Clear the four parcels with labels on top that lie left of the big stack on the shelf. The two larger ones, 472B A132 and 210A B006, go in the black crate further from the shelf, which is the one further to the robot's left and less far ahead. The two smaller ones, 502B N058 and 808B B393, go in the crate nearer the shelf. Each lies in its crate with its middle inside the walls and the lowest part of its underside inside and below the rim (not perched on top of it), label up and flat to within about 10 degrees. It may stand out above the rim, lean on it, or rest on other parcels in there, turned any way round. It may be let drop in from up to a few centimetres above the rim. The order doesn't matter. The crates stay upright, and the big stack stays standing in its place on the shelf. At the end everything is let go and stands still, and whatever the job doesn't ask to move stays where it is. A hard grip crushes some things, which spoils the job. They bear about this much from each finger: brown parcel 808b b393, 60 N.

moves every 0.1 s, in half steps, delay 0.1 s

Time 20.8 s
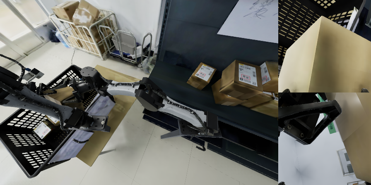C562 R397600299412491453510592463081 L377612311539587530591459498076

R499518502 L483536480486506510500
R499518502 L483536480488506511500
R499518502 L483536480486506510500
R499516502 L483536480486506510500
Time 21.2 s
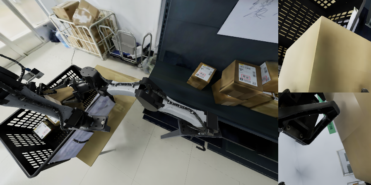C562 R397600299412491453511592463081 L377612311539587530591459498076

R499514502 L483536480488506511500
R499514502 L483536480486506510500
R499514502 L483536480486506510500
R499510502 L483536480488506511500
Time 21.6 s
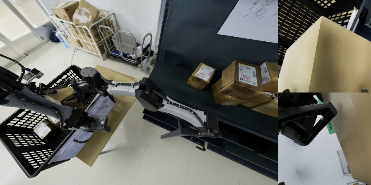C562 R397601299412492453512592463081 L377612311539587530591459498076

R500504500 L483536480488506511500
L483536480488506511500
R500494500 L483536480486506510500
R502494501 L483536480486506510500
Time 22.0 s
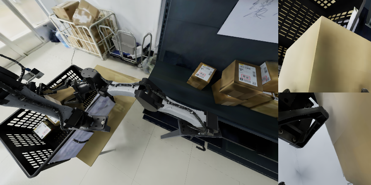C562 R397603299412493453512592462081 L377612311539587530591459498076

R512492508 L463530465488506513500
R522490515 L443522453487506515500
R539480531 L433522441489506515505
R551444545505500506500 L428522435488504517505
R568396570513500506500 L426526435492506520510
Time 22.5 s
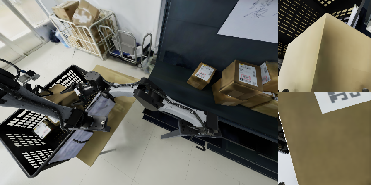C562 R400614302411499454520589459081 L373611306540586530591457501081

R581368584522500505500 L425530432492508520508
R597364585512502495500 L421532423492506518508
R609382580498502485500 L420534414493506517500
R618414566489504476508 L419538403495504515500
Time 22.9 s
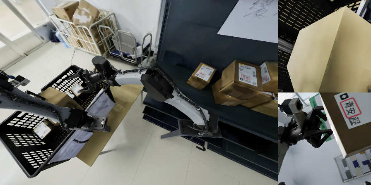C562 R414598319409503459520590462081 L365610296538587531591459503093

R619438556484504470508 L420542400498504514500
R605456539482504471505 L422556400500504513500
R590460526484502478500 L422568400500506513500
R561468507488500486500 L433582408501506509500
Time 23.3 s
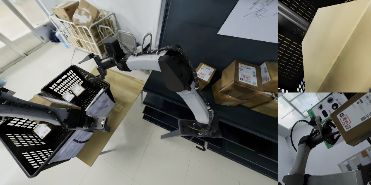C562 R430591332407512465529583453088 L354613280534588533592462507093

R540476492492496491500 L442592417505506504500
R523478480495494496500 L454606427506504500500
R517476478498492499500 L465614439508504494500
R515470479499494502500 L477622459513502492500
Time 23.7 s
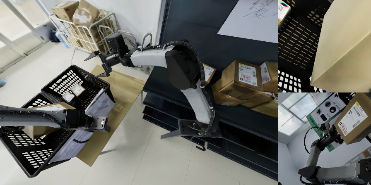C562 R434592333408516465533580449088 L344625263529590533594466508093

R514464481501494503500 L489618474517500486500
R514464483503494503500 L499606489519498487500
R514464483503494505500 L508598502522496484500
R511464485503496505500 L516574516522496484500
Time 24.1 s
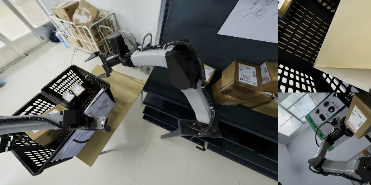C562 R434591332408516464534579449088 L339645254530589534594465507093

R507474490 L521554526522496484500
R502488494 L509522505511498493500
L493500481502500501500
R498510499 L486488472
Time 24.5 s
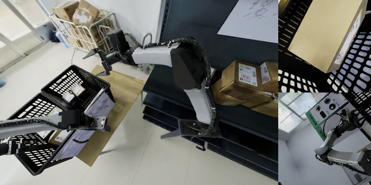C562 R435587331408514463532581451088 L338653253531588537593465506093

R497508501 L493484470
R497506501 L512466483503500490500
R497504501 L525448495505500483500
R497504501 L532434506505502483500
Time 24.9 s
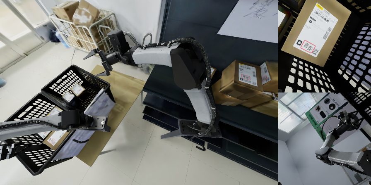C562 R435587330408514463532581451088 L331649247525591534596472507093

R497506501 L532428510507502483500
R497506501 L538446514507500483500
R497506501 L532458512507500485500
R497506501 L528468511504500489500
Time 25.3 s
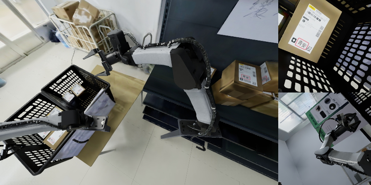C562 R435587330408514463532581451088 L332644247528589535595468506093

R497506501 L524470510503500490500
R497506501 L522474509502500492500
R497506501 L520474508504500493500
R497506501 L517476507502498494500
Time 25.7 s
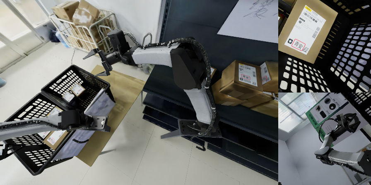C562 R435587330408514463532581451088 L334642248530588536594466505093

R497506501 L513480506
R497506501 L508486502
R498506499 L506496502
R497506501 L504504501
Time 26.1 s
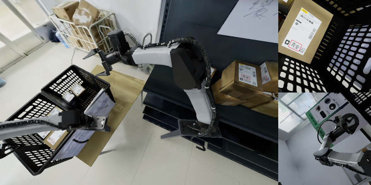C562 R435587330408514463532581451088 L335639248531588536594465505093

R497506501 L504506501
R500504500 L500506500
R500500500 L498504499
L496504499
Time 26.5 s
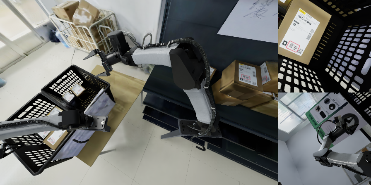C562 R435588331408514463533580450088 L336639248532588536593464505093

L496504499
L496504499
L496504499
L496502499
L496504499
L496502499
L496502499
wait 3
R519502506503504497500 L518498524499506491500
R538504514505508491500 L534492551497510484500
R568508523507516485500 L567484588493518470500
R592496533512522481500 L585470617488524465500
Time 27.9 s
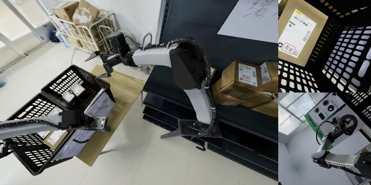C562 R438592330408519464536578448088 L340641254539585535590457503093

R614484544519528481500 L599458632482530463500
R623484549523530480500 L611454633480530462500
R629496545524532476500 L623456631478528462500
R628512540522530471500 L630458627476526463500
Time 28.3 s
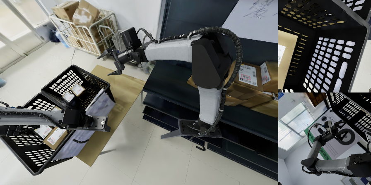C562 R456591337407530481536578449088 L356636276559578520581442491093

R630520539522530469500 L635458624475526467494
R633520537523530467500 L638456621476526469494
R638520535523532465500 L641454618477526474500
R640518534524530464500 L644454616477524478500
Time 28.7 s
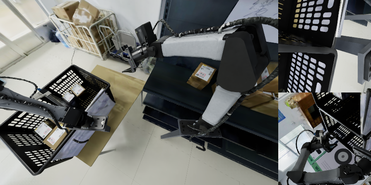C562 R475593344411545499539577449088 L375631297571571497569430483087

R642518530524530464500 L649454612479522481500
R644522528524530464500 L652454609479520485500
R647526525523530461500 L659454600481518486500
R648524523523528461500 L663454595483516488500
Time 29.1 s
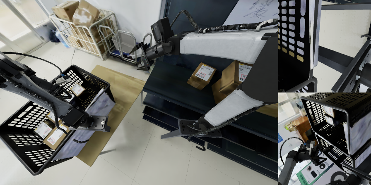C562 R496595349420557519543576451088 L397627316571567477562426476087

R648522523523528459500 L670454587485514489495
R649522519521528459500 L672454579484512491494
R651522514519528458500 L671452575488508492495
R651522512518528457500 L671450575492506493500
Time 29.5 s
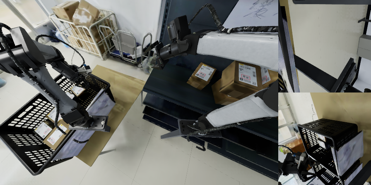C562 R518596354435566538548574452088 L423623330567564462557423470081

R651520507516528457500 L673448569494504494500
R651520506516526457500 L675450563494502492500
R651520501514526456500 L677452558492502491500
R651520499512526456500 L677458551493500489500
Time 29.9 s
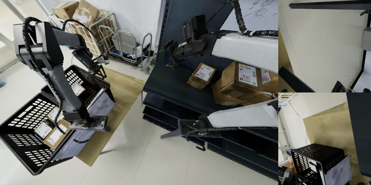C562 R541597357455572553553569450088 L450616342563566459553425460081

R650518497512528456500 L678466547493500489494
R648516496510528455500 L679470544495500490494
R649512494509528452500 L680474546500498492495
R650508497509528450500 L680476546505498491500
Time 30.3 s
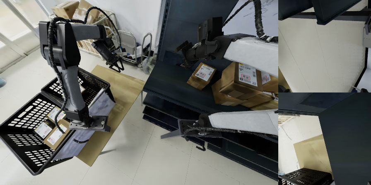C562 R560598358475575562556563446088 L475611349562565457549425456075

R650506495508528448500 L681480544509496490500
R653504493506530447500 L683484545513496492500
R653498493507530445500 L684486543516492490500
R653496493507532445500 L686488542519490487500
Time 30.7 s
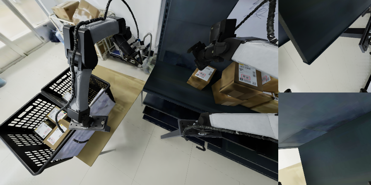C562 R582599358502575566560552439088 L504606356564567462545428447073

R646500489504530447500 L677494537519488485500
R638504487502530448500 L668500538522486484500
R607518487501524458500 L633518537516486488500
R581534488500518466500 L601534540513486492500
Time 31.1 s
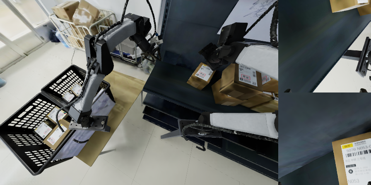C562 R605599356532569565560539430088 L534603359570566472540431439073

R549530490498510479500 L559536531508488496500
R532518493498506485500 L527530527505492497500
R521500498501504490500 L517516520507496498500
R518498497500504492500 L514514515507498498500
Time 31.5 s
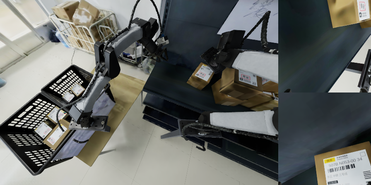C562 R610602356538566564560535428088 L540606362572565475542431441073

R516504495498504493500 L515514513507498498500
R515506492495502494500 L513514512505500497500
R513508492497502495500 L512516510
R509508492 L509512505
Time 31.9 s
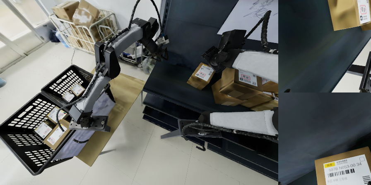C562 R611602356541565564560533427088 L541607363572565477542432440073

R502508494 L504506499
L503496499
L502492501
L499494497
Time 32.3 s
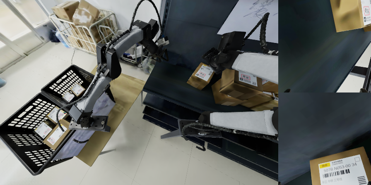C562 R612603355541566563560532427088 L541609364572565478542432440073

L499494497
L499498497
L499498497
L499498497
L499498497
hold
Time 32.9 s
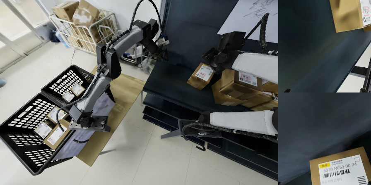C562 R612603355541566563560532427088 L541609364572565478542432439073

hold
hold
hold
hold
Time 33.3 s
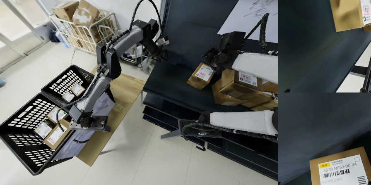C562 R612603355541566563560532427088 L541608364572565477542432439073

hold
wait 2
R506516500500502500500 L507512498503498499500
R513534498 L513526498503498497500
R520548496498502499500 L516548495503498499500
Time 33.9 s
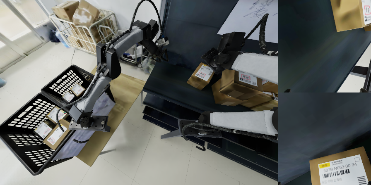C562 R612604355542565563560532427088 L540614363571566475544432441073

R524556497 L525544500508498494500
R520554504 L525524501511498493500
R515548507 L520506504511498491500
R512540510 L515480511512496489500
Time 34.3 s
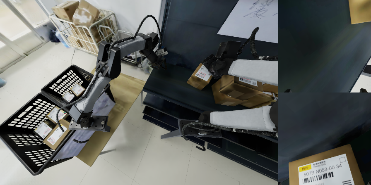C562 R616613352544567560558530424088 L542626360569567474544432442073

R511536512504494499500 L510468514511496491500
R507532513 L509460511509496492500
R505532512 L507458511508496494500
R486520517501490504500 L506460508506496494500
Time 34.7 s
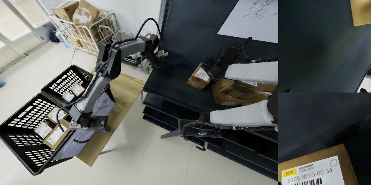C562 R618619352544566561558531425088 L543627361570566475543432441073

R473510521499486510500 L503460509506496494500
R452502520498476518500 L504464508506498495500
R437498520496470526500 L501480503
R412496521493460536496
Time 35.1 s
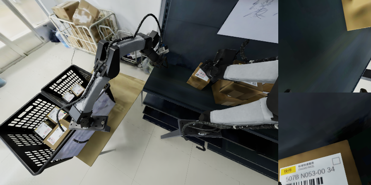C562 R615620353538568563560533427088 L544621362573565478542433439073

R391494520488452544500 L498508499
R378494521486448550491 L498508499
R373496517483446553493 L498508499
R371502512479448554490 L499506497
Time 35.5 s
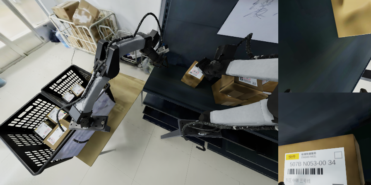C562 R602619357511576565566543438079 L544621362573565478542433439073

R367510509474450557494 L499506497
R366516506469452559491 L498506499
R367516502468454561494 L500506500
R368510500467458565492 L500506500
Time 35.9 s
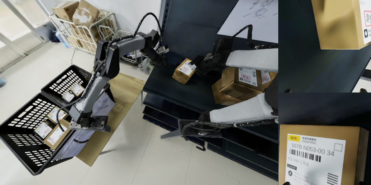C562 R586621361480581555567552447068 L544621362573565478542433439073

R370504499467460565495 L501510498
R381500498466468563494 L498512499
R392498496467474557500 L498512499
R422498475465486550500 L498512499
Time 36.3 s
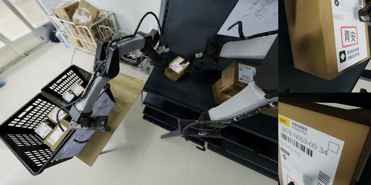C562 R571623363453579539561561449060 L544620362573565478542433439073

R444498457461496544500 L501512498
R463498444456504539500 L501512498
R476498442455508536500 L500512500
R482498459464506527500 L500510500
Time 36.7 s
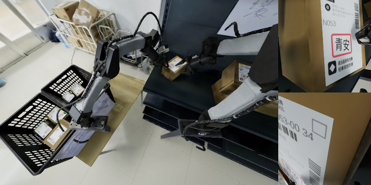C562 R565623357441576527552561441060 L544621362572565478542433439073

R486498472474504521500 L500506500
R486496485483502515500
R487494489488500513500
R487496494490500512500
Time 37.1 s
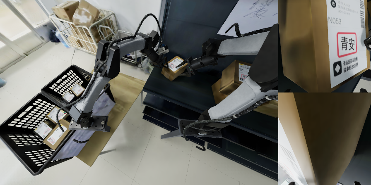C562 R565624354438575523548559435060 L544622362572566477543432440073

R487496494490500512500
R489496495493500510500
R494498494494500506500
R497498497
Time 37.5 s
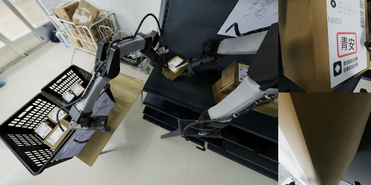C562 R563623354435573520546559434060 L544622362572566477543432440073

hold
hold
hold
hold
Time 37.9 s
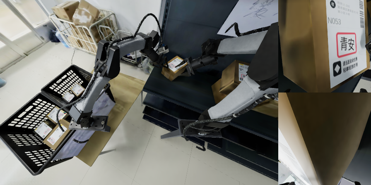C562 R563623354434573520545559433060 L544622362572565478542433440073

R512500510506510494500 L512498510509504490500
R519498519510518488500 L525496520517510480500
R535498530517534480500 L547496536530518465515
R549494538525546472500 L564498543540524454515
R551490543528548471500 L563500539540526454510
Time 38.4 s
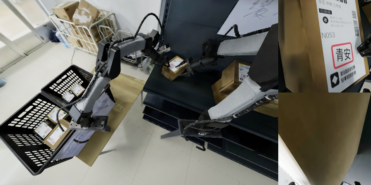C562 R566624355441575529540558429060 L549622366578560480531436430088

R552490548528546471500 L557496531537524457500
R539492542521532479500 L540486519527518469500
R526494529516520484500 L526480510517512478500
R515492519512512489500 L514480502509508486500
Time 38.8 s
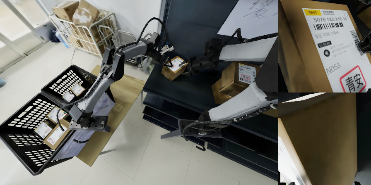C562 R571624360453577544533561428060 L555623370584551481517443420089

R509492511509506490500 L510486501505506489500
R506494506509504492500 L507496498502504492500
R503494503507502492500 L507498498500504494500
R501492503506502494500 L505500497500502494500
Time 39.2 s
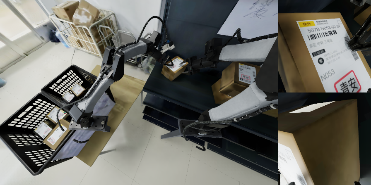C562 R572624361456577546532561428060 L556621371586548481513445418089

R501492503506500495500 L503504499
R503494503 L501506498
hold
hold
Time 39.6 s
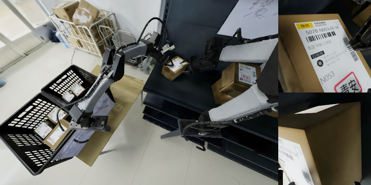C562 R573623361458577548533563429060 L556622370586547480511445418089

hold
L498496499
L498494499
L500492500
